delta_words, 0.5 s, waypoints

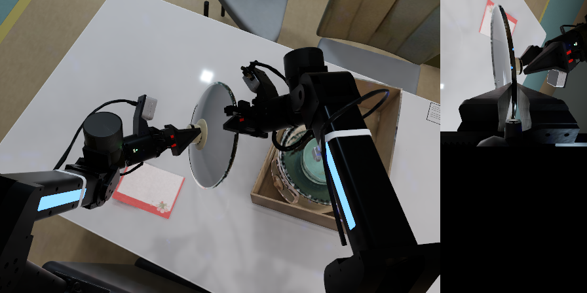R 18 601 262, -72 69 10, -70 -70 -13, 6. L -66 652 271, 83 34 44, -49 81 31, 66. Camera 919, 0 94 34, 100 0 0

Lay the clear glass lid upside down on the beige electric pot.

R left 3 up 5 near 1 tipaway 1 ccw 1 tipleft 2 close 6 L left 25 up 4 near 14 tipnear 2 tipleft 1 close 1
